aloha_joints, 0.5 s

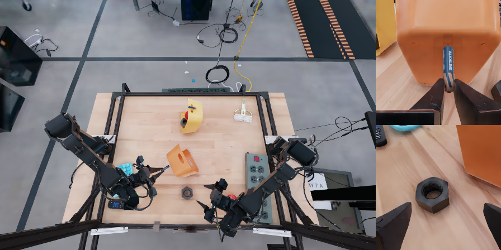R joints 46 118 73 -18 51 64, -226 -58 84, 33 76 -55, 88 -47 -12, 72. L joints -46 92 47 -16 -59 -57, -129 132 136, 41 -79 -45, -89 -46 1, 9. Camera -254 1 924, 41 1 -91, 1 -100 -1
[-0.802, 1.604, 0.816, -0.273, -1.026, -0.991, 0.11, 0.803, 2.059, 1.278, -0.311, 0.890, 1.125, 0.90]

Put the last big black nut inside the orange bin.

[-0.802, 1.604, 0.816, -0.273, -1.026, -0.991, 0.00, 0.815, 2.191, 1.404, -0.366, 0.930, 1.110, 0.90]
